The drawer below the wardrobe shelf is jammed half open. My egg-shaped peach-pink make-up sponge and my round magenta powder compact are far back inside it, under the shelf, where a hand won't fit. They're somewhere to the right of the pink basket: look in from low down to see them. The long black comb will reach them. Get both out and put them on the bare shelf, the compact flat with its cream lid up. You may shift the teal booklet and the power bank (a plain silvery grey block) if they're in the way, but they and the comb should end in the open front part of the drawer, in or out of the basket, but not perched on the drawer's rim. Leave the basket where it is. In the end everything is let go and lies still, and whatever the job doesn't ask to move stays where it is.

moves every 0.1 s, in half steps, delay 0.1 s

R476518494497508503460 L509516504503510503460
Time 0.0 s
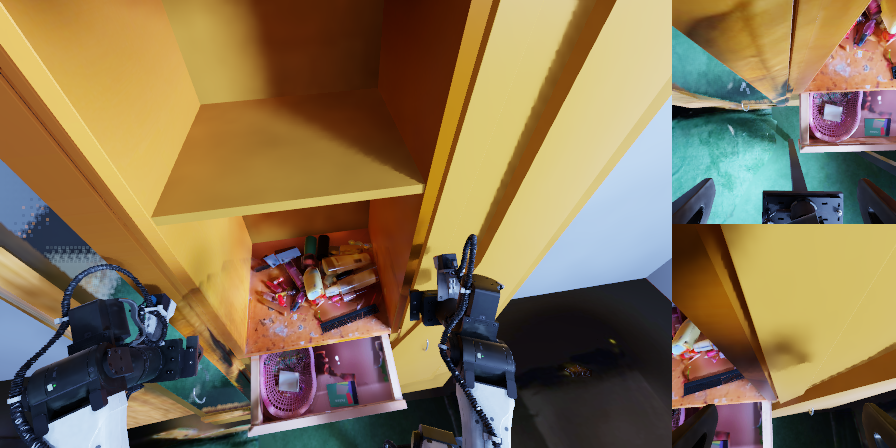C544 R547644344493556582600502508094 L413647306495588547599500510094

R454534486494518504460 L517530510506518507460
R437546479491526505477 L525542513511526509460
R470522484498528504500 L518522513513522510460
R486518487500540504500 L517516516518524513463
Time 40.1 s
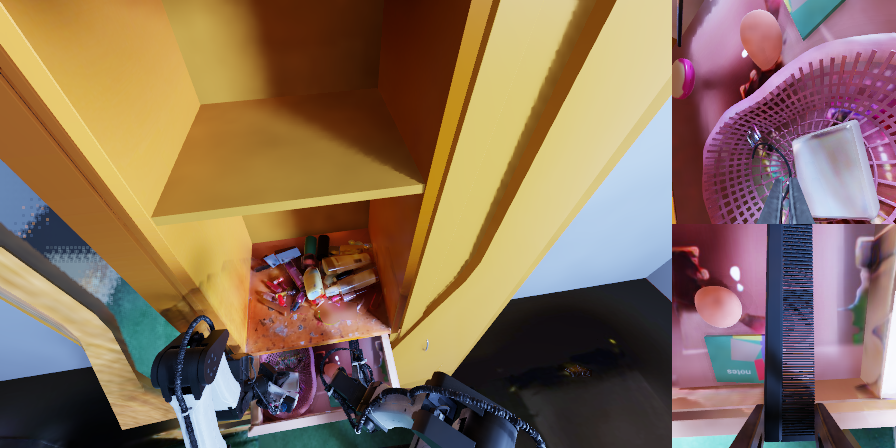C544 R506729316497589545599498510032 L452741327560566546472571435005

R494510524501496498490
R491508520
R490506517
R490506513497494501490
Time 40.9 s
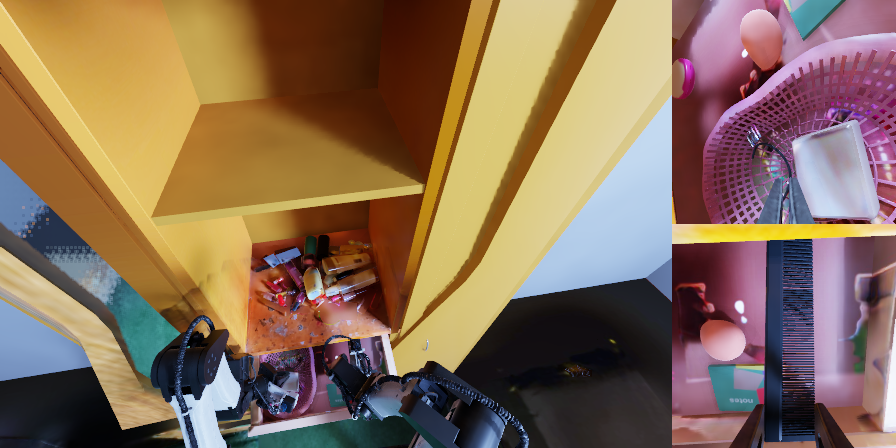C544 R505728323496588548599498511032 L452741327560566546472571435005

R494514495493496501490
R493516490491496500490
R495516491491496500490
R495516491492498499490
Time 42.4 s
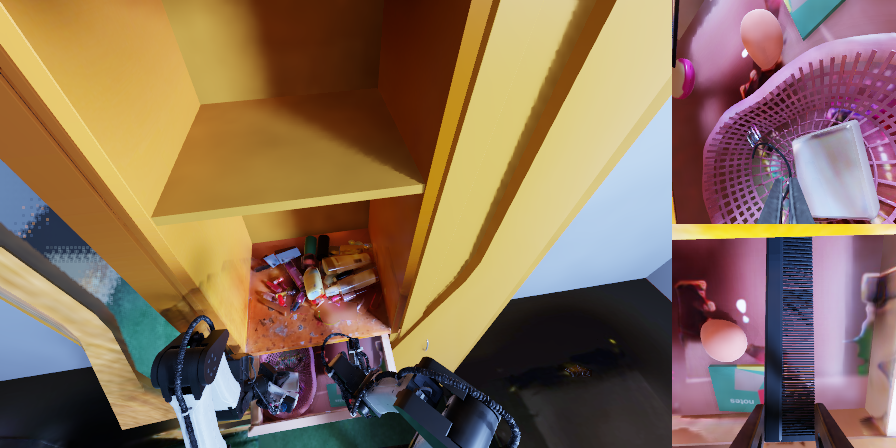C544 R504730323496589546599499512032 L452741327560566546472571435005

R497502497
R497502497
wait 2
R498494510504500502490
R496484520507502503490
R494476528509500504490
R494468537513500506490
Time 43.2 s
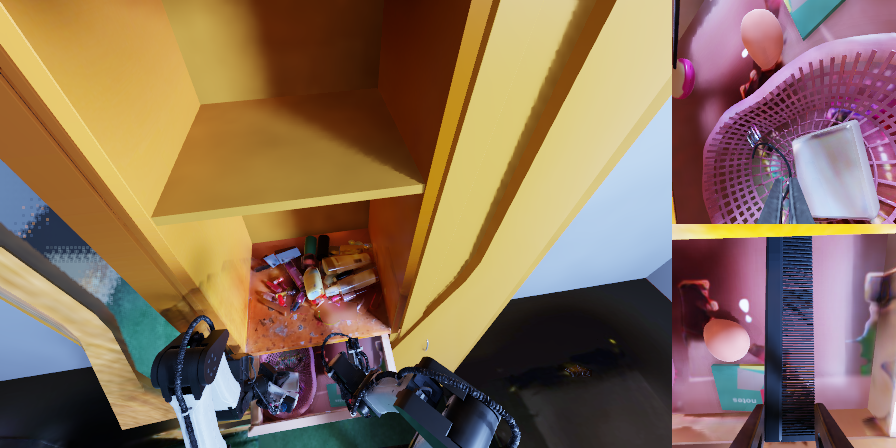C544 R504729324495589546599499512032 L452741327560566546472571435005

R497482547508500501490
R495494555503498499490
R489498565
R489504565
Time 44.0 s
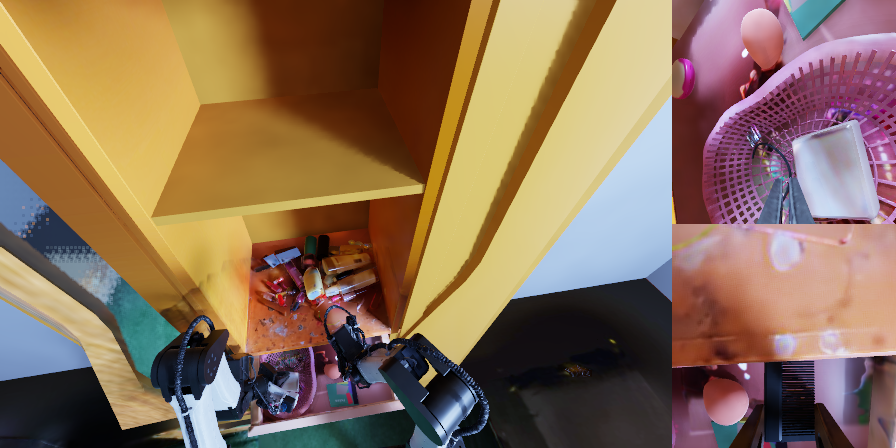C544 R502728342496588548600499509032 L452741327560566546472571435005

R499506513490494498490
R509514491481494494490
R513518482475496493490
R516522474471496491490
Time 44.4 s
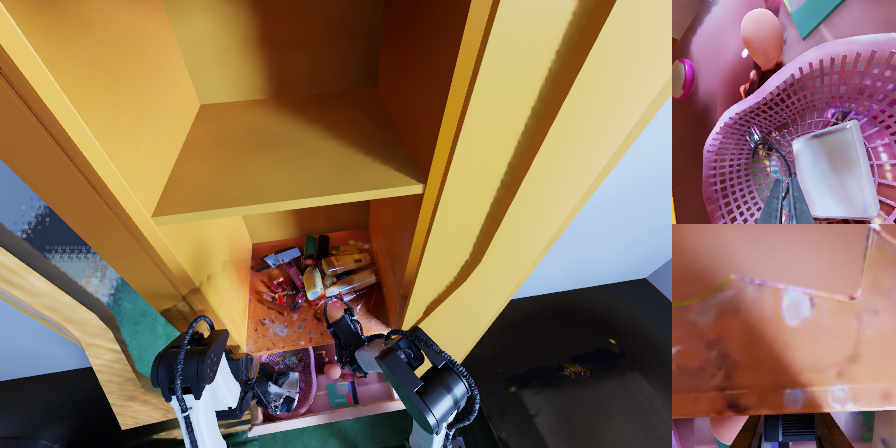C544 R501728345495589545599500511032 L452741327560566546472571435005

R512510459474498495490
R507494446475500498490
R509492425471498496490
R512486413467498496490
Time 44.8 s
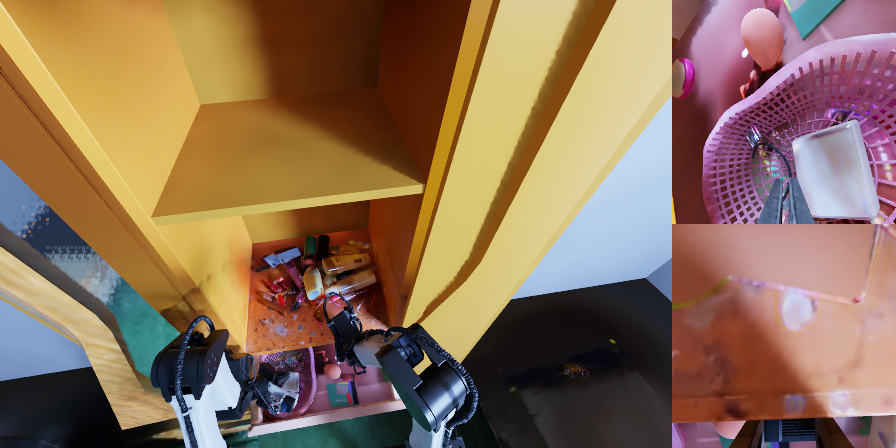C544 R501727344495592540599500511032 L452741327560566546472571435005

R515486402461498494490
R521486398457500494490
R525486395455500493490
R529486390453500492490
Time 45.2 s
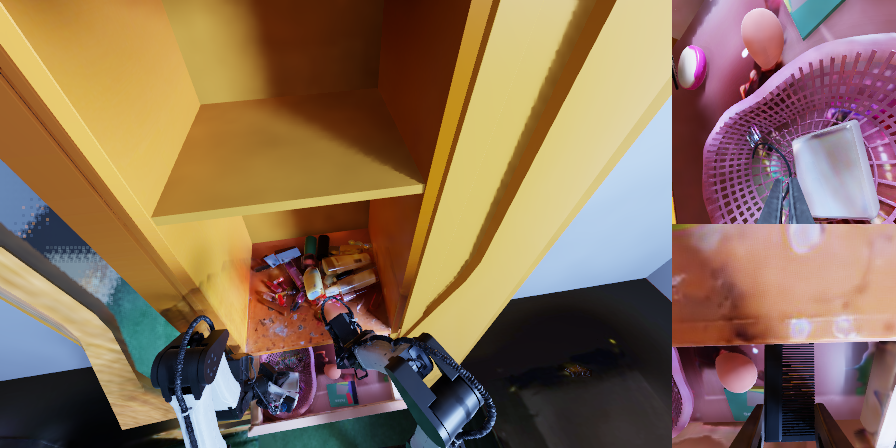C544 R502724334496596527599501512032 L452741327560566546472571435005

R537492378452500490490
R544500371451502487490
R544504382456502487490
R548504381458502486490
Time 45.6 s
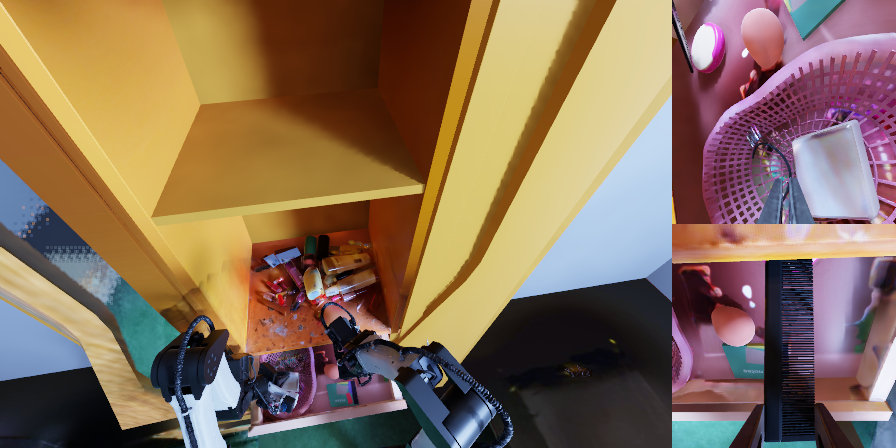C544 R504723323498599512599500513032 L452741327560566546472571435005

R552504379458502486490
R545504393465502489490
R537504411474504490490
R530498441494504493490 L520480500492490503540
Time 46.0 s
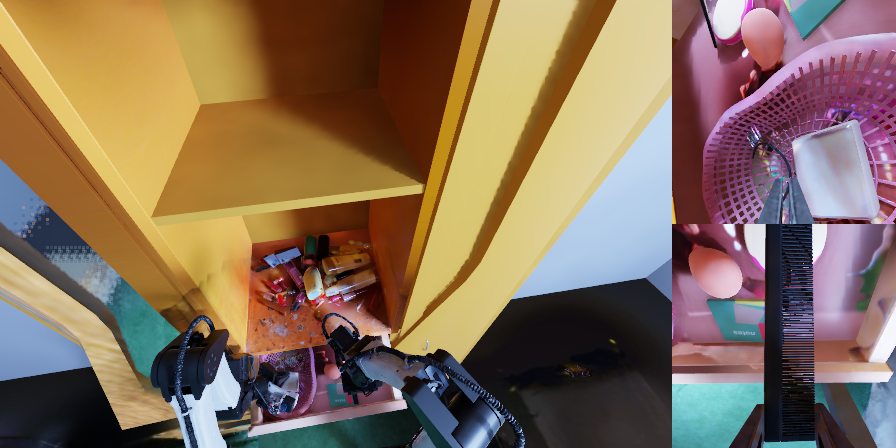C544 R507724313501600501599499513032 L452741327560566546472571435005

R526490461515504496490 L541460501484480506540
R525490474519504496490 L544456500482478507540
R539488476520498494490 L539460496473468507526
R557488471517492490490 L532474488460460511515
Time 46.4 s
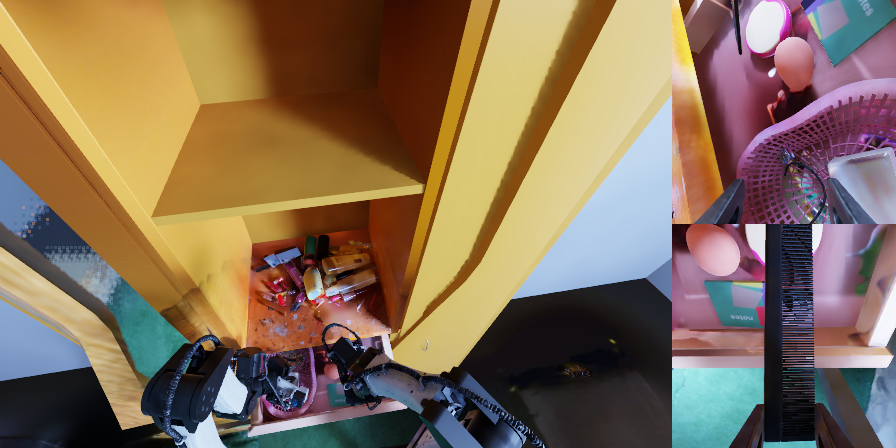C544 R508722309500600508599499514032 L461732329557567548474570434067

R560490470514490489490 L524484491463462510500
R572486466504484491490 L526476501465462511500
R590484459492476492490 L524480500463458514500
R596488451486476492490 L522480499468462514500
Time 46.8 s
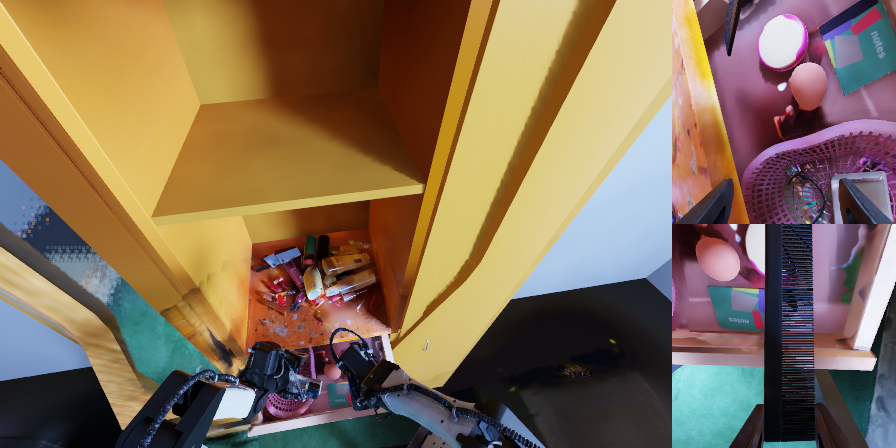C544 R514717308496598518598501518032 L468727327549576543480558421069

R598486443483468490490 L526480501470462513500
R593486434478458490490 L522488501468458514500
R584490434478458490490 L522490501472462514500
R577482440481454494490 L521500503474462515500
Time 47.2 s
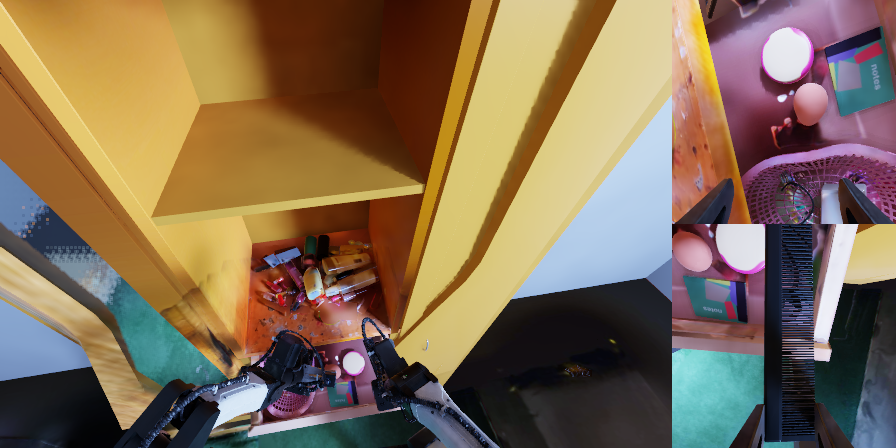C544 R529712307496598519597499525032 L476722327540583539489547412069

R572474447484450497490 L516518498471462516500
R563466458487454499490 L516528498471464516500
R560466470488450503490 L518538499473466516500
R561476477484448506490 L519544502473464516500
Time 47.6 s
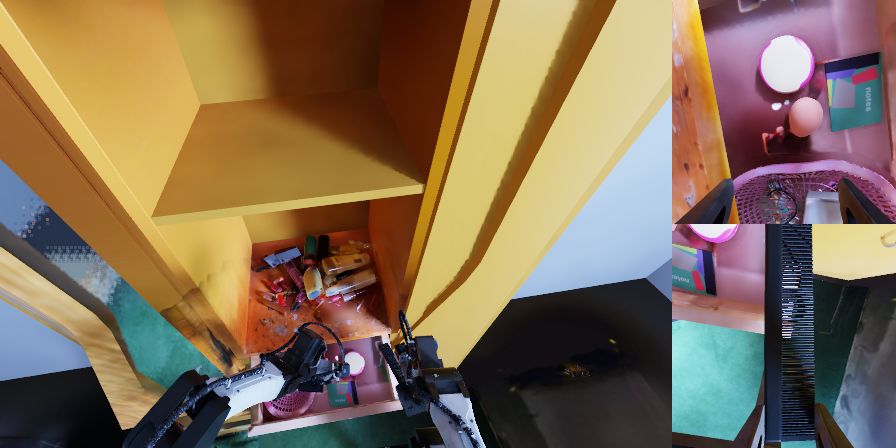C544 R542707305497599516593497537032 L480724326531589533500535406069

R554486478483454508490 L518542504478468514500
R546490490488452508490 L511550509484474512500
R545486502497454507490 L506556511489478510500
R549480513504460506490 L506560516491482509500
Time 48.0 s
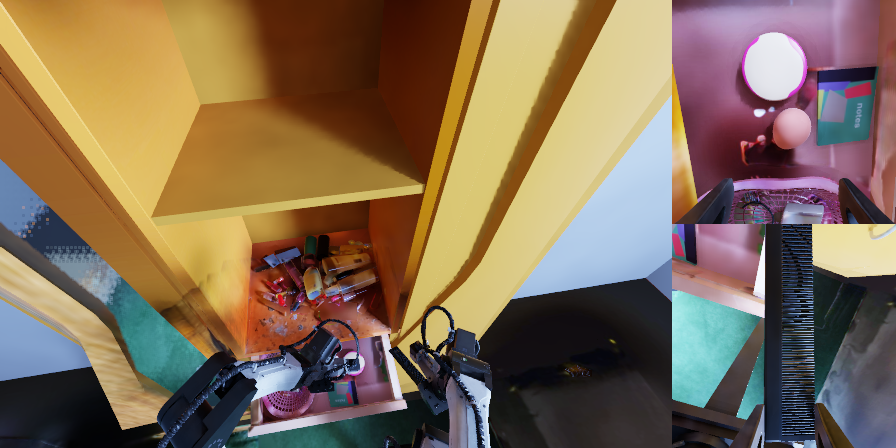C544 R554706305496600508588500548032 L483732326523594526510524403069

R539482515506466507490 L509550519495488506500
R531486514506470507490 L514524524504492502500
R526488511504474506490 L516506527507494499500
R522488510504478506490 L516498527510496498500
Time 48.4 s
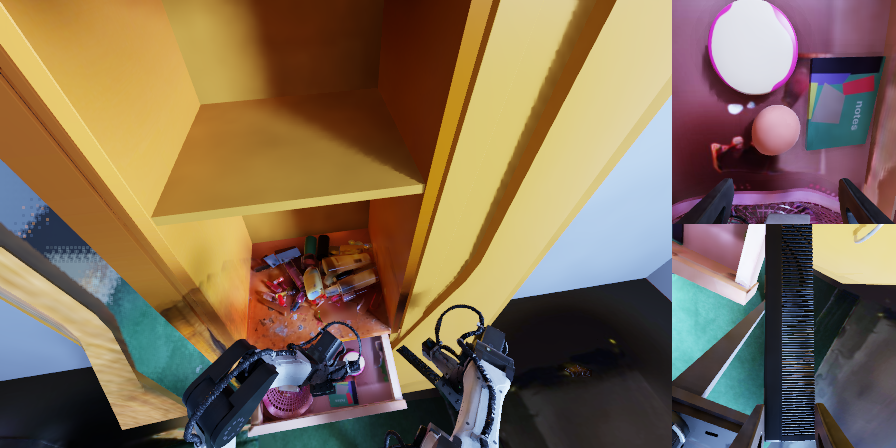C544 R563703307495600508582500557032 L483738325519596522514519403069

R516490509504482506490 L514500524509498500500
R510492507503486508490 L512500523509498500500
R506492505503488508490 L513500521506498501500
R505494504503490508490 L511500520506498501500
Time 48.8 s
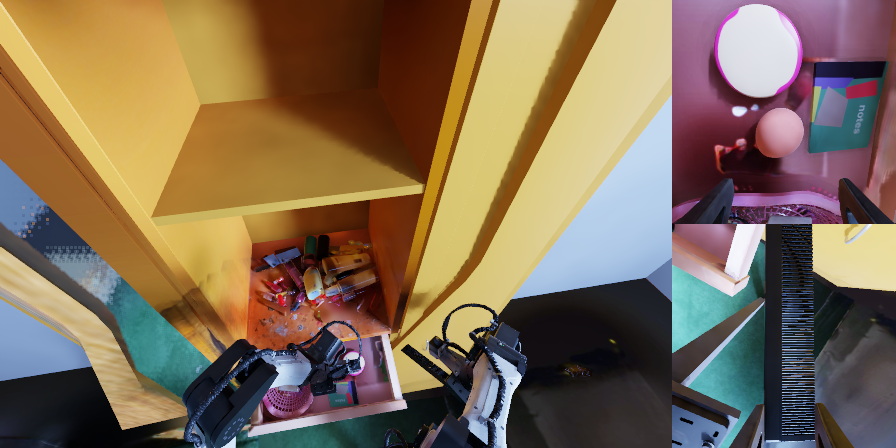C544 R568702308494599508578499562032 L483738325520595522514520403069

R503492503503490508490 L511502520506498501500
R503494503503492508490 L511502520506498501500
R501494503503492508490 L509502519506498501500
R496496500502494510490 L509502519506498501500
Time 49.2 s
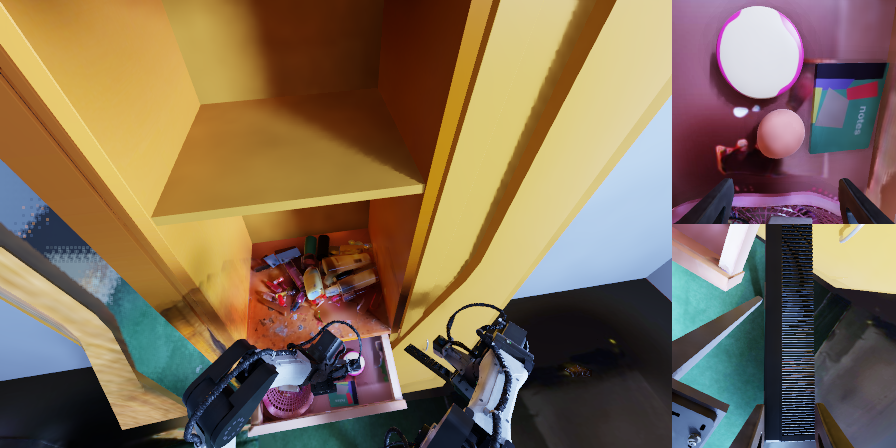C544 R570702309495599509577498564032 L483738326520595522514520403069

R489496500502496510490 L509502519506498501500
R487496501502496510490 L509502519506498501500
R485496500500498509490 L509502519506498501500
R485496500500498509490 L508502517505498502500
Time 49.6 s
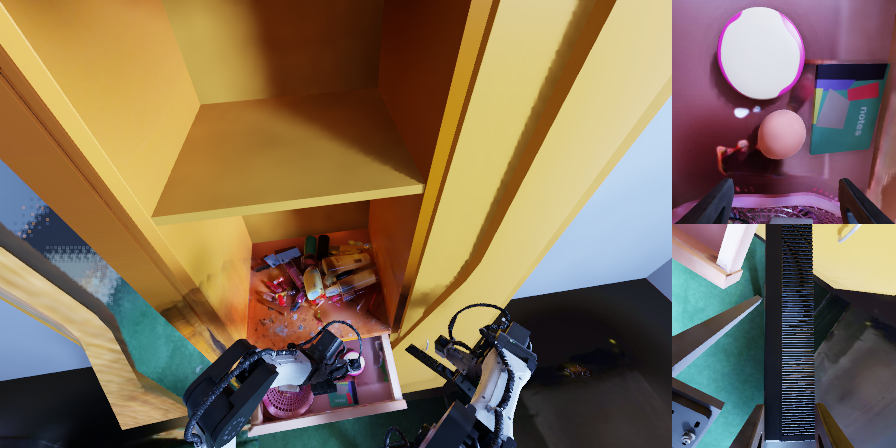C544 R571702309494599509576498565032 L484738326520595523514520403069

R486498498500498509490 L506502511
R484498497500498509490 L504500506
R484498497500498509490
R484498497500498509490
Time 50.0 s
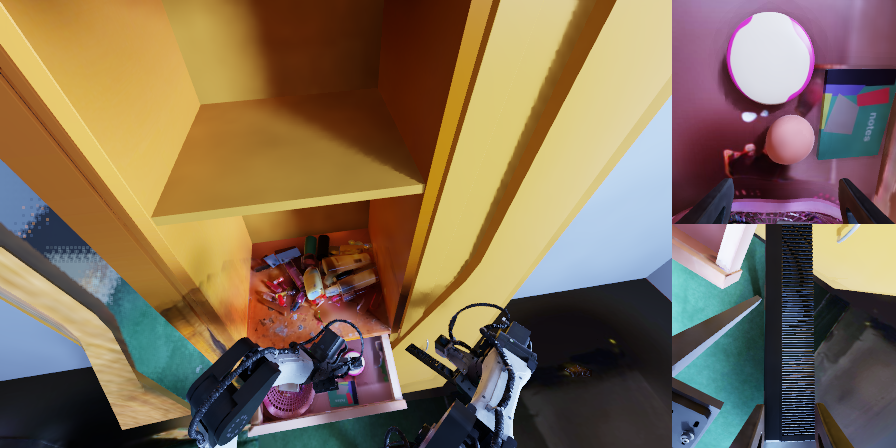C544 R571702309494599509576498565032 L484738328519595525515522404069

R484498497500498509490
R484498497500498509490
R484498497500498509490
R486498496499500508490
R489498495499500506490
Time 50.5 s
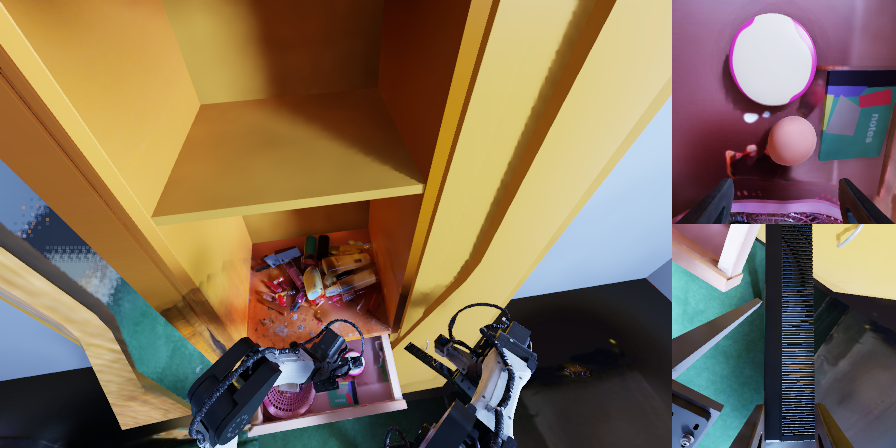C544 R571701310493599510575498566032 L484738328519595525515522404069

R490498493
R489500491
R491500491
R491500491
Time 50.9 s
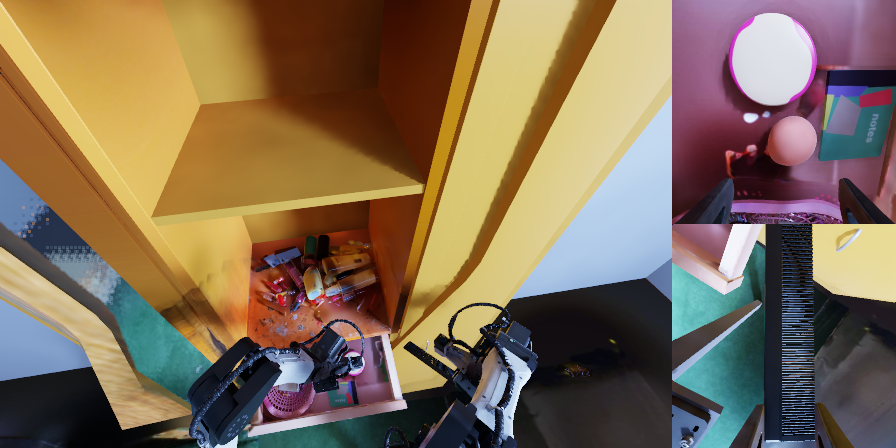C544 R570701310492599511575498566032 L484738328519595525515523404069

R491500490 L508522501
R491500490 L514540504501500498500
R491500490 L512538503
R491500491 L508532508
R491500491 L508524517504500495500
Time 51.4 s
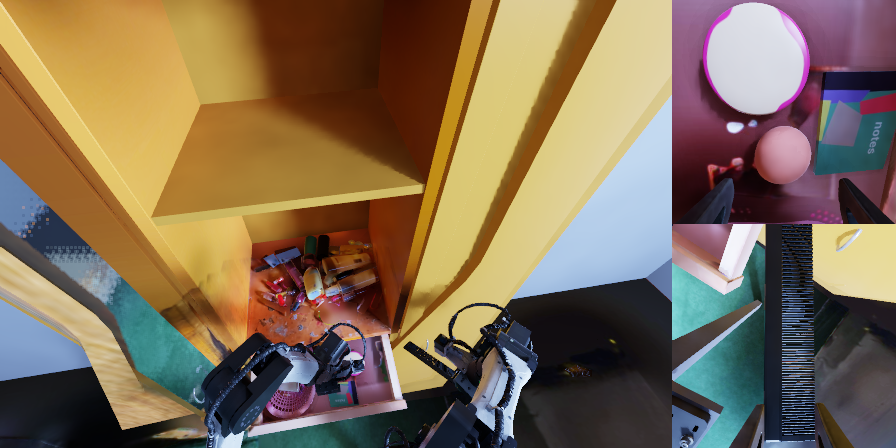C544 R570701310492599511575498566032 L485744328518595524514521403069

R491500491 L506522516
R491500491 L502522516
R491500491 L500516515
R492500492 L502514516
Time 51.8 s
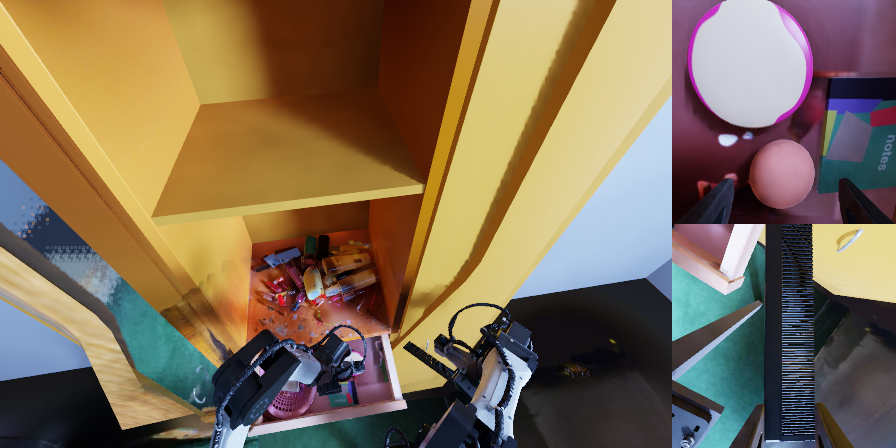C544 R570701310492599511575499566032 L486748329518595524514522403069

R494500493 L500514515
R497500497 L496514514
L494508513
L495502511
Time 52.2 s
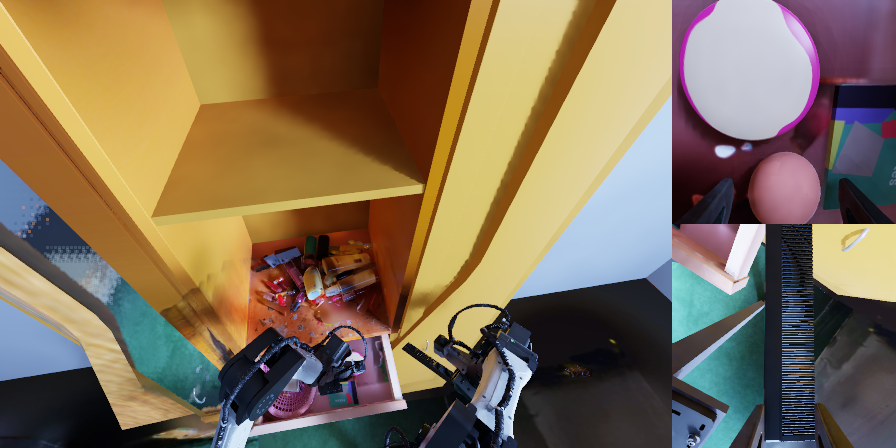C544 R569701309491599510575501566032 L487751330519595525515522404069

L499500506503502499495
L504500502502502501495
L503500499500502500494
L500500500500500500494
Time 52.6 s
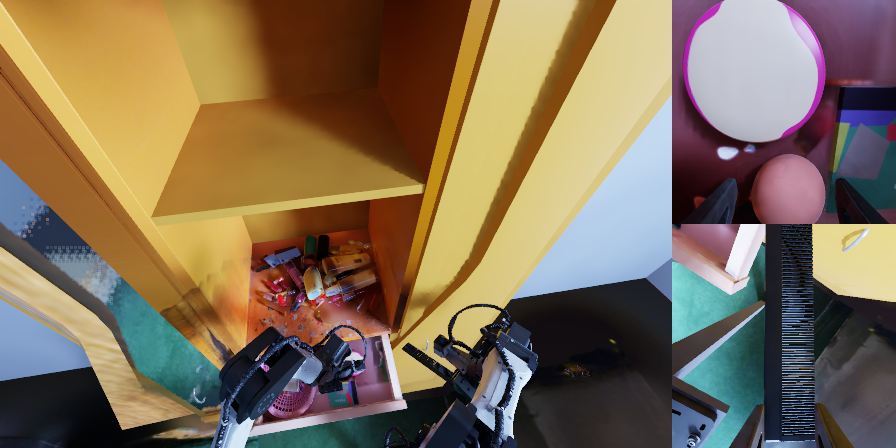C544 R569701309491599510575501566032 L487750330519595526515523404063

L496502498500500500494
L497502497499500502494
L497502497499500502494
L497502497500500500494
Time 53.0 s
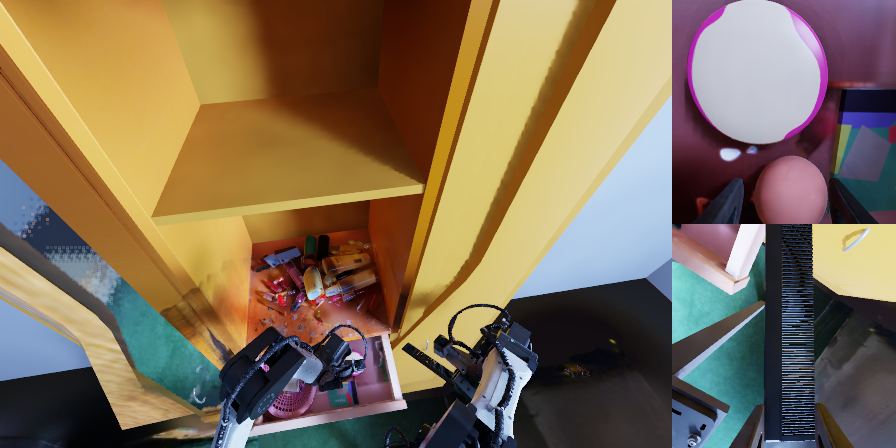C544 R569701309490599510575501566032 L487750330519595526515523404054

L497502497500500500494
L496502498500500500494
L496502498497500501494
L495502498497500501494
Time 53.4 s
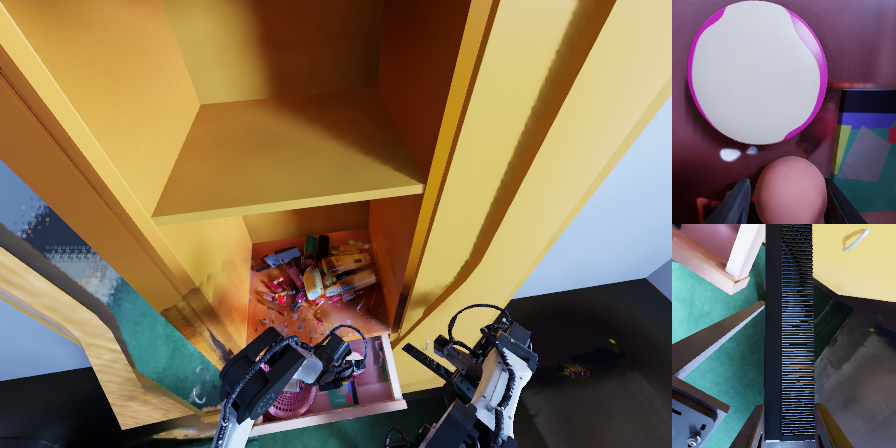C544 R569701309490599510575501566032 L487750331519595526515523404045

L495502496497500501494
L494504495497500501494
L494504495497500501494
L494504495497500501494
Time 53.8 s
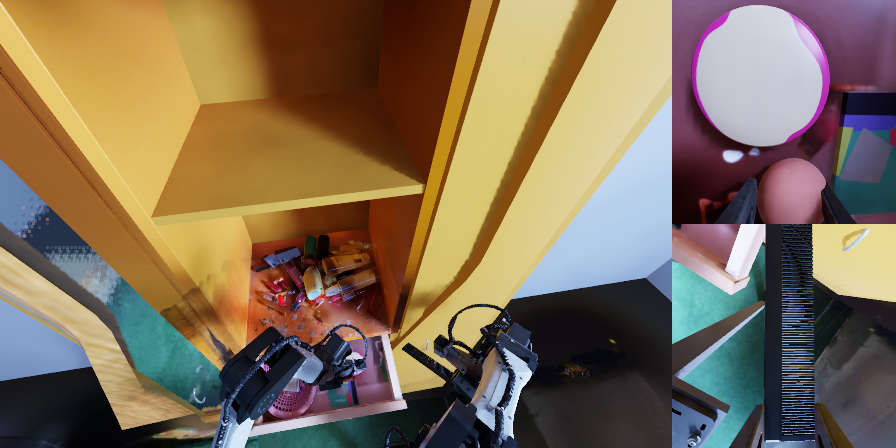C544 R569701309490599510575501566032 L488750331519595526515523404036

L494504495497500501494
L494504495497500501494
L494504495497500501494
L494504495499500502494
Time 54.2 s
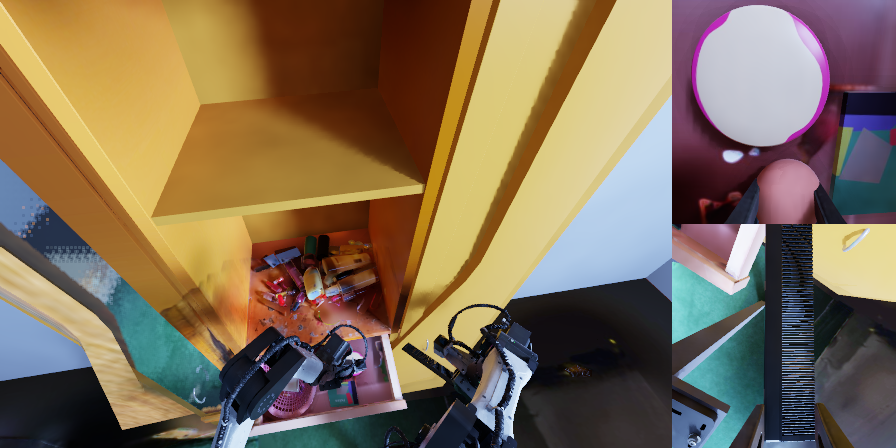C544 R569701309490599510575501566032 L488750331519595526515523404029

L494504495499500502494
L494504495499500502494
L494504495497500501495
L494466495497500501507
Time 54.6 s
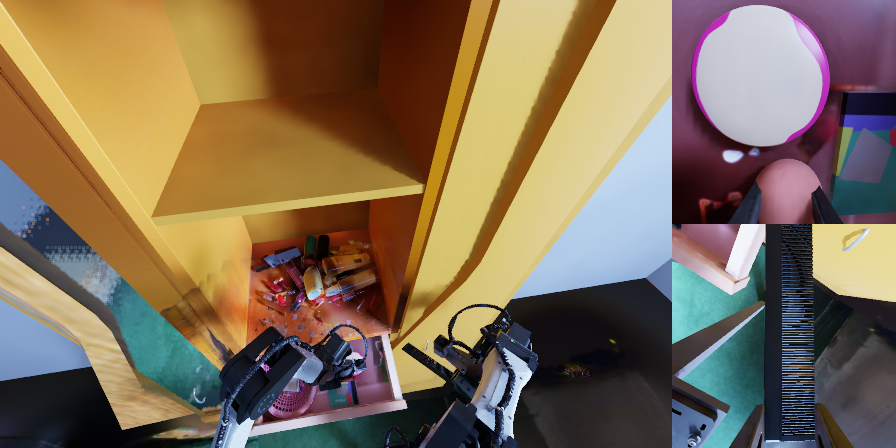C544 R569701309490599510575501566032 L488750331519595526515523404027

L494428495
L493388497497494501500
L498352505497488497500
L497338512496478494500
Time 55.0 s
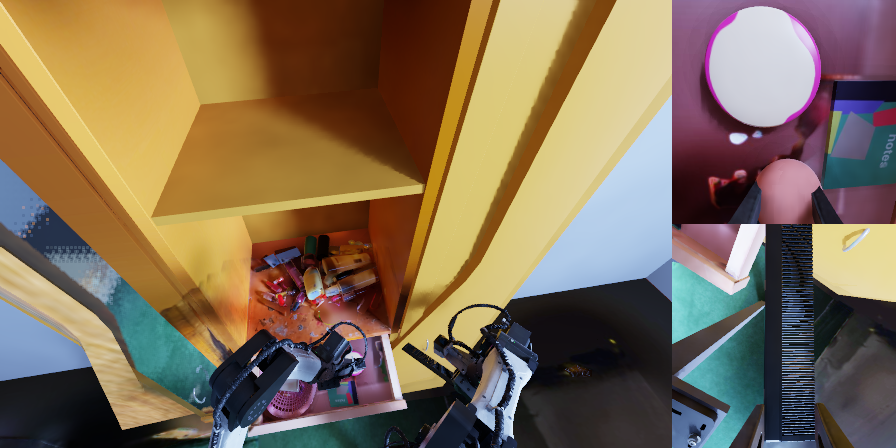C544 R569701309490599510575501566032 L487739331519595525516523404027

L487342505489472495500
L471360500481464498500
L464374497477462498500
L463412514473458497500
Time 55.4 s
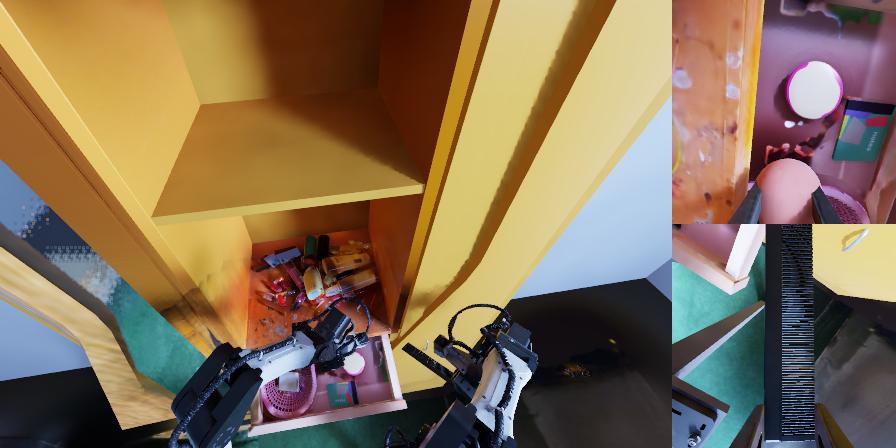C544 R569701309491599510575501566032 L488717337519594528531521407027

L462444531472456494500
L464474547473454492500
L467506553470456493500
L475522531471466496500
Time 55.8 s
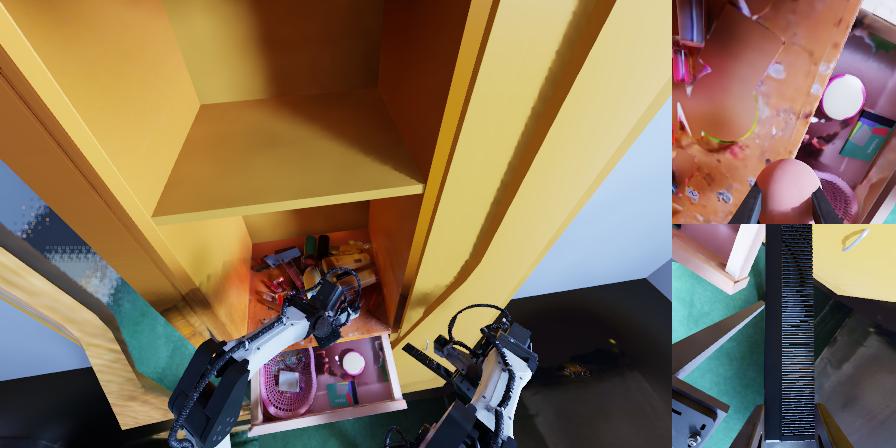C544 R569701309491599510575501566032 L484709349517595526553513416027

L481524529472470494500
L485518535475470491500
L491520531482474492500
L491528516485482493500
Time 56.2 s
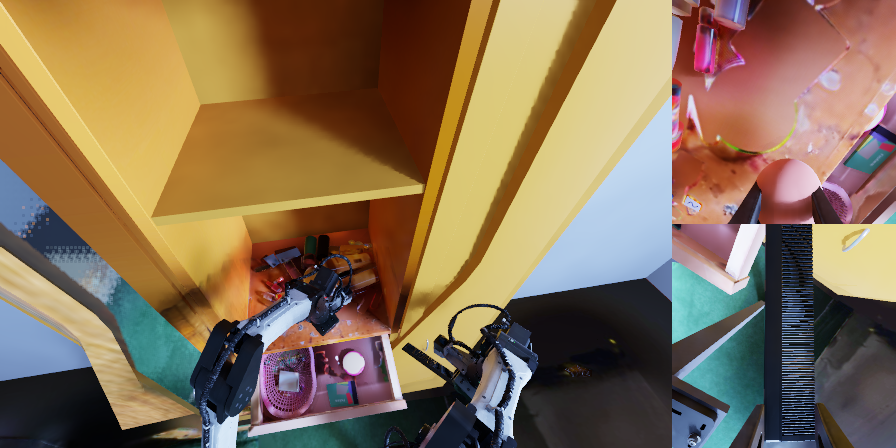C544 R569701309491599510575501566032 L482714357516597520566505425027

L495536491487490494500
L500538489491496496500
L502528486493498497500
L501522487494498495500
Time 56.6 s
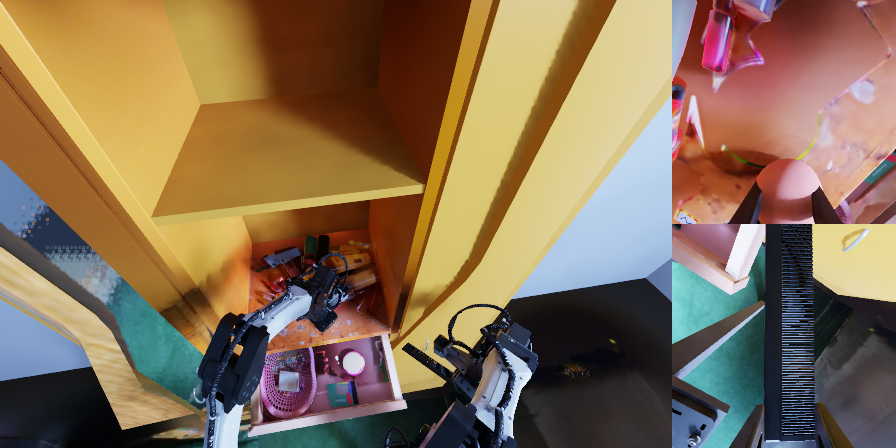C544 R569701309491599510575501566032 L481718357515597517569503427027

L501516487495500496533
L502512490495500496533
L502512490495500496518
L500512489495500496500
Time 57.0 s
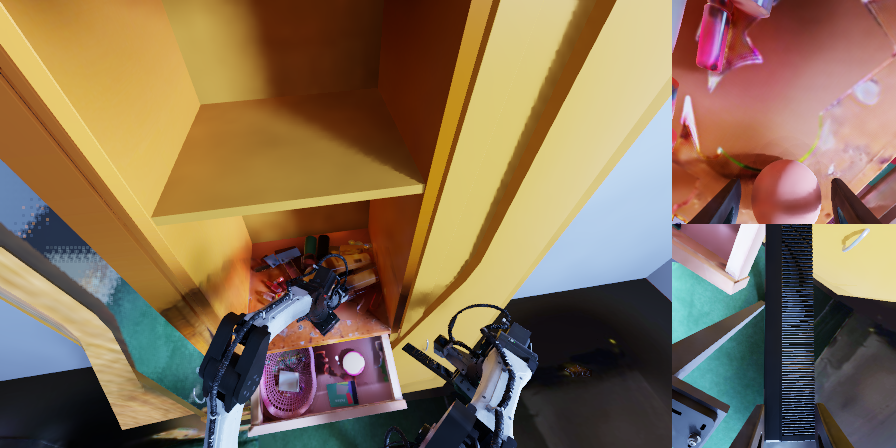C544 R569701309491599510575501566032 L481719357515597517569503428060

L500512489495500496500
L501512487495500496500
L498476484494500495500
L495440482494500495500
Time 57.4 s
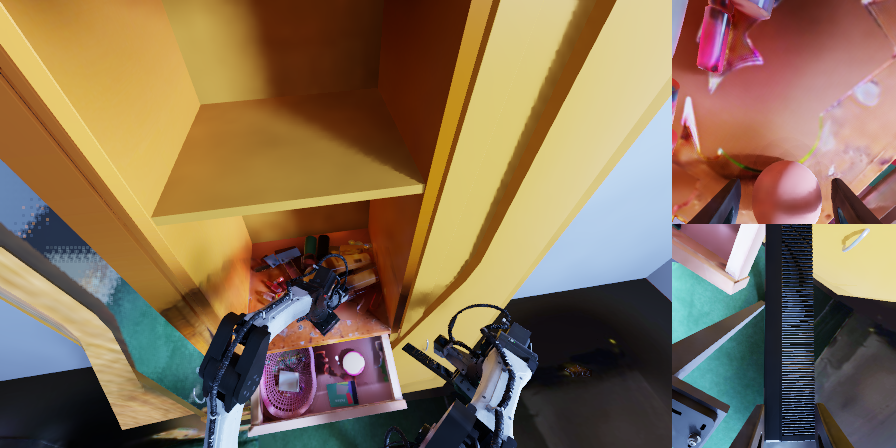C544 R569701309491599510575501566032 L481719357515597518569503428060

L500420471498496495534
L505402465505492494534
L520418445516484488517
L533444427526476485500
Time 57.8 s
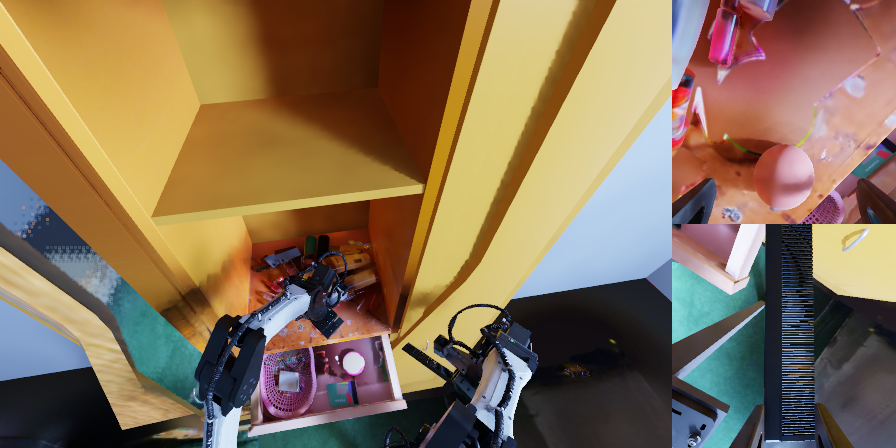C544 R569701309491599510575501566032 L481711354516597519572502431093

L528474436520482489500
L536488453530476487500
L541488468539470482500
L525480478535472485500
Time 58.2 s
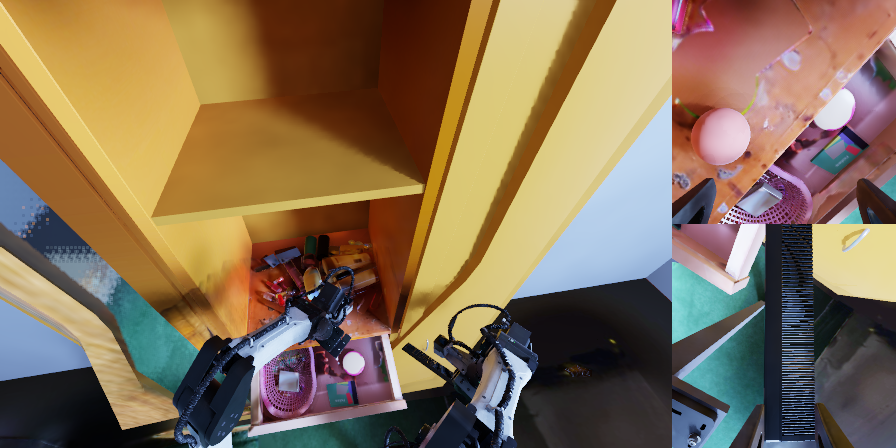C544 R569701309491599510575501566032 L485714340516595527577505437093

L540472478539472480500
L547472484547466477500
L541494477549460478500
L546506476550460476500
